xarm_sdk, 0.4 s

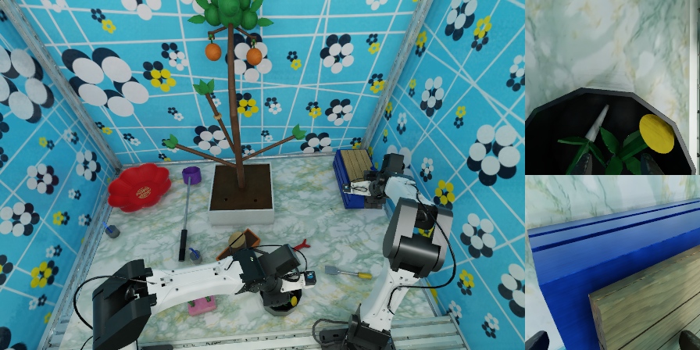R 461 -478 91, 52 -8 -85, 84 -12 53, 91. L 132 -117 75, -1 -40 -92, -100 1 1, 33. Camera -65 -43 839, 65 -4 -76, -7 -100 -1
right.set_servo_cartesian([461.2, -477.6, 90.6, 148.0, 0.3, 82.0])
right.set_gripper_position(837)
left.set_servo_cartesian([132.2, -116.7, 75.2, 179.6, -23.7, -90.4])
left.set_gripper_position(306)

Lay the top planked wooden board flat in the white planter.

right.set_servo_cartesian([442.5, -470.1, 67.6, 152.0, -0.5, 82.0])
right.set_gripper_position(850)
left.set_servo_cartesian([144.0, -93.6, 120.0, 185.2, -24.1, -95.0])
left.set_gripper_position(312)
